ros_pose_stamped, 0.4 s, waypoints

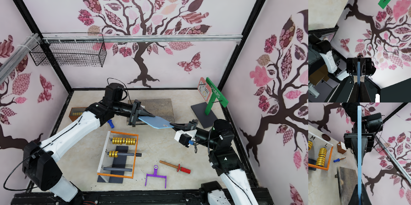R 214 -137 338, 49 87 -7, 61 -28 74, 4. L 266 -52 328, -18 -96 -21, 61 -28 74, 4. Camera -124 -51 889, 64 -2 -77, -2 -100 0
right_pose: {position: {x: 0.2141, y: -0.1369, z: 0.3382}, orientation: {x: -0.425, y: -0.595, z: -0.678, w: 0.074}}
right_gripper: {position: 0.0037}
left_pose: {position: {x: 0.2660, y: -0.0518, z: 0.3276}, orientation: {x: 0.752, y: 0.202, z: -0.269, w: 0.567}}
left_gripper: {position: 0.0037}

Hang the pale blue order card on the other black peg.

right_pose: {position: {x: 0.2149, y: -0.1345, z: 0.3408}, orientation: {x: -0.418, y: -0.596, z: -0.680, w: 0.081}}
right_gripper: {position: 0.0000}
left_pose: {position: {x: 0.2663, y: -0.0530, z: 0.3271}, orientation: {x: 0.752, y: 0.202, z: -0.270, w: 0.566}}
left_gripper: {position: 0.0000}
